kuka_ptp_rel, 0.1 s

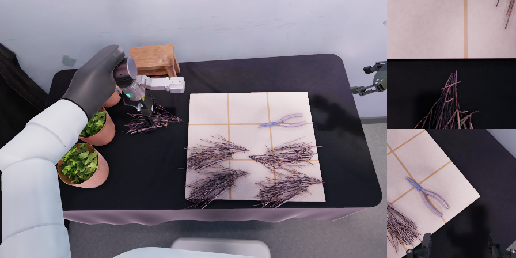R joints 112 61 -116 -65 57 28 61, 554 -343 277, 33 48 -81, 82 -58 -1, 69. L joints -86 26 111 -44 -28 15 -67, 544 262 71, 0 -15 -99, -100 -8 2, 69. Camera 137 9 866, 40 12 -91, 8 -99 -10

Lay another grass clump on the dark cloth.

R: GRIP(69.2)
L: PTP_REL {A1 -0.03, A2 0.12, A3 0.02, A4 -0.22, A5 -0.08, A6 0.08, A7 0.07}
L: GRIP(69.6)
